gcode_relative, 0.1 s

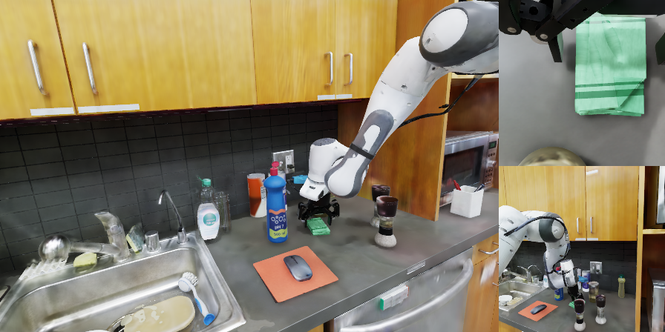R 661 32 11, 24 -10 -97, 38 93 0, 87. Camera -21 575 441, 90 -38 -21, -40 -91 -8

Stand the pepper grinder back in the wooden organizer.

G91 G1 X-0.2 Y0.6 Z6.4 A0.0 B0.0 C0.0 S86.6
